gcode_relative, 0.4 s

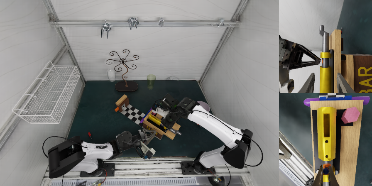R 210 -100 195, 14 19 -97, 79 -62 -1, 9. L 149 -30 174, 36 -93 -9, -10 6 -99, 37. Camera -135 66 887, 64 -2 -76, -2 -100 1

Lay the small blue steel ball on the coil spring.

T1 G91 G1 X0.2 Y0.4 Z-0.2 A0.0 B0.0 C0.0 S5.2
T2 G91 G1 X0.0 Y0.0 Z0.0 A0.0 B0.0 C0.0 S37.2
